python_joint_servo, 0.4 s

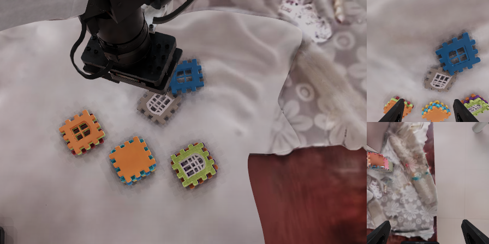R joints -12 76 98 -85 -7 -11, 270 -438 310, 45 2 -89, 1 -100 -2, 95. L joints -56 114 85 -63 2 -30, 198 94 62, -4 0 -100, -45 -89 1, 66. Camera -118 13 711, 36 4 -93, -11 -99 -9
right.servo_j([-0.213, 1.333, 1.704, -1.485, -0.121, -0.200])
right.gripper.move(0.095)
left.servo_j([-0.979, 1.983, 1.482, -1.093, 0.037, -0.521])
left.gripper.move(0.066)

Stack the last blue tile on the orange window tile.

left.servo_j([-0.985, 2.121, 1.688, -1.179, 0.079, -0.836])
